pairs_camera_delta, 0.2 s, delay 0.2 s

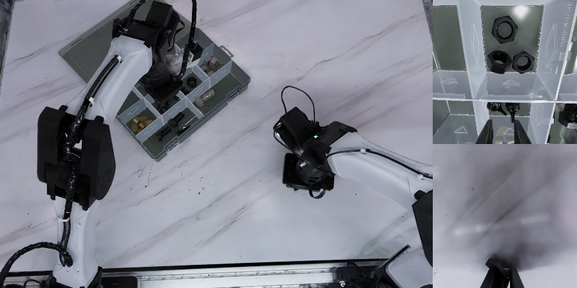R 190 84 907, 1 34 94, 99 13 -5, 15. L -122 -117 925, 2 26 96, 67 71 -21, 23. Camera 901, 0 -33 -94

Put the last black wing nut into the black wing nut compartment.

R: position x=-16 y=-26 z=-44 rotation rx=+1.4 ry=-1.2 rz=-2.8 grip=-15 | L: position x=-83 y=+67 z=-89 rotation rx=+4.7 ry=-5.1 rz=-25.0 grip=+37
